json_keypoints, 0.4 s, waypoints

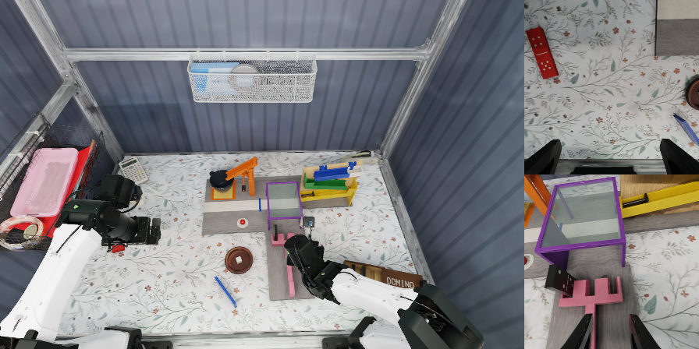R 285 -164 97, 79 2 -61, -4 -100 -9, 31. L 254 284 218, 29 1 -96, 0 -100 -1, 88. Camera -113 -45 925, 63 0 -78, -2 -100 -1
{"right": {"points": [189.4, -166.4, 169.8, 285.8, -138.6, 99.2, 283.6, -189.4, 94.6]}, "left": {"points": [218.2, 283.3, 332.7, 253.6, 230.3, 217.5, 253.5, 338.4, 218.5]}}

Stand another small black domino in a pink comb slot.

{"right": {"points": [204.6, -243.1, 201.8, 247.5, -220.9, 89.6, 244.4, -266.2, 88.6]}, "left": {"points": [218.3, 283.2, 332.8, 253.8, 230.1, 217.7, 253.6, 338.5, 218.7]}}
